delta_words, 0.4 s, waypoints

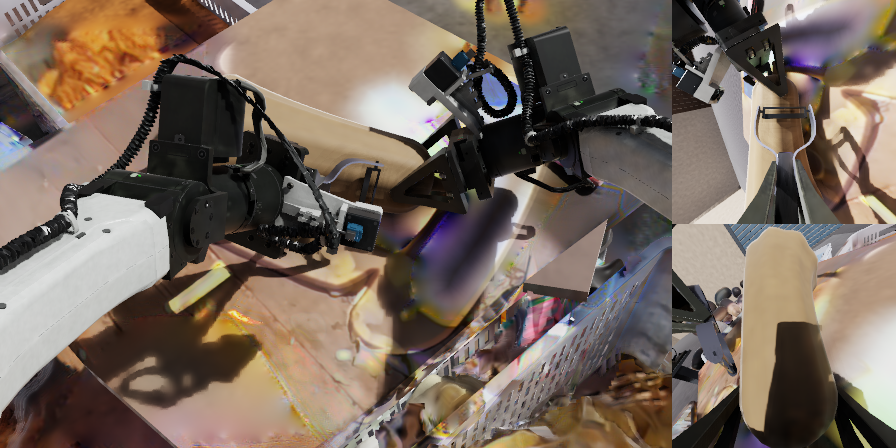R -20 663 545, -95 30 0, 15 48 87, 82. L -112 589 480, 39 70 60, -33 71 -62, 17. Camera 702, -12 80 59, 99 15 0

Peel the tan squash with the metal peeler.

R left 1 up 1 tipaway 2 ccw 1 tipleft 2 close 39 L left 20 up 3 away 16 tipaway 3 ccw 7 tipleft 1 close 17
